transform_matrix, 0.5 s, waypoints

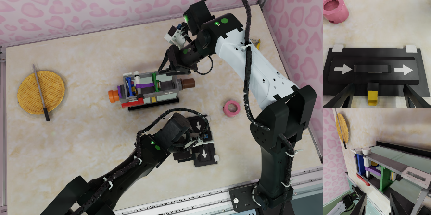R 443 -72 158, -1 70 -72, 0 -72 -70, 34. L 211 -128 32, -5 -68 -73, -100 5 2, 71. Camera 156 3 767, 27 -6 -96, -21 -98 0
right matrix: 1.000 0.000 -0.011 0.443 0.008 -0.716 0.698 -0.072 -0.008 -0.698 -0.716 0.158; gripper: 0.034
left matrix: -0.024 -0.998 -0.054 0.211 -0.733 0.054 -0.678 -0.128 0.679 0.024 -0.733 0.032; gripper: 0.071

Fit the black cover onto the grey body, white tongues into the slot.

right matrix: 1.000 0.000 -0.011 0.443 0.008 -0.716 0.698 -0.071 -0.008 -0.698 -0.716 0.158; gripper: 0.033
left matrix: -0.037 -0.999 -0.034 0.219 -0.709 0.050 -0.703 -0.152 0.704 -0.002 -0.710 0.033; gripper: 0.072
